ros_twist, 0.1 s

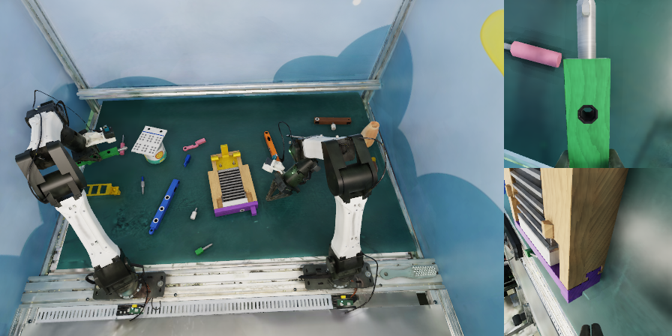R 253 -121 45, -35 71 -62, 23 -57 -79, 0. L 427 469 81, 16 -22 -96, -92 -38 -7, 24. Camera -196 -40 946, 54 -3 -84, -5 -100 0

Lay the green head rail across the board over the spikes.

right_twist: {linear: {x: 0.000, y: 0.000, z: 0.000}, angular: {x: 0.00, y: 0.00, z: 0.00}}
right_gripper: {position: 0.000}
left_twist: {linear: {x: 0.097, y: -0.030, z: 0.160}, angular: {x: 0.10, y: -0.22, z: -0.03}}
left_gripper: {position: 0.012}
